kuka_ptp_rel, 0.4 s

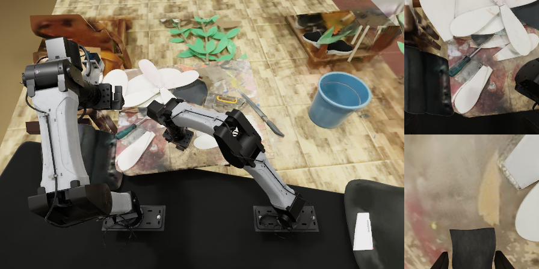R joints 54 138 115 -66 5 81, 286 109 18, 8 -5 -100, -46 -89 0, 45. L joints 13 77 97 -84 6 11, 274 305 303, 45 0 -89, 1 -100 1, 95. Camera -144 6 843, 50 2 -87, 1 -100 -2

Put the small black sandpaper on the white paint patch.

R: PTP_REL {A1 -0.09, A2 0.13, A3 0.09, A4 -0.05, A5 -0.05, A6 -0.07}
R: GRIP(35.0)
